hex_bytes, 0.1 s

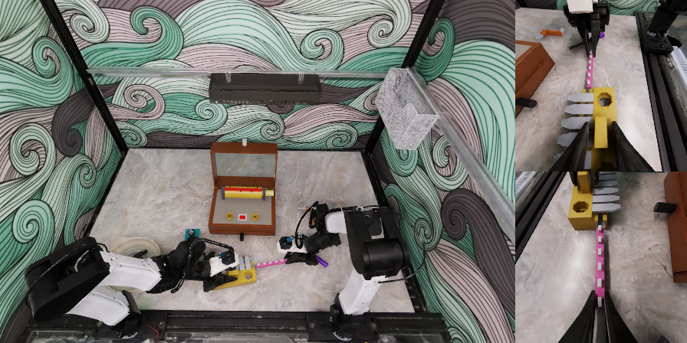R 111 879 371, -68 72 -16, -18 5 98, 11. L -71 853 315, 81 57 14, 17 0 -98, 33. Camera 900, 1 75 66, 100 -1 0

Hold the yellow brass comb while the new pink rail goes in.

800800800800800800FFF800800800800800800A5B
